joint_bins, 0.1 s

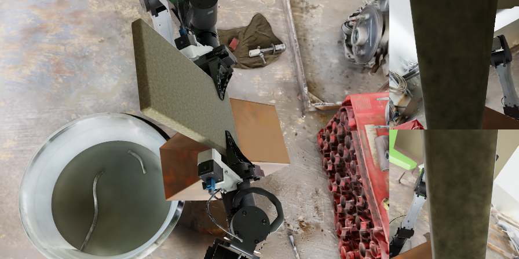R joints 58 65 94 -24 -35 -27, 78 -92 550, -5 100 7, 87 1 50, 19. L joints -70 79 102 -19 21 29, 79 0 546, -2 -100 6, -87 -1 -50, 19. Camera -13 -329 1199, 6 38 -92, 99 -15 0

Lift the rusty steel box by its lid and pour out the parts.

144 126 130 123 143 116 0 117 128 131 124 118 139 0
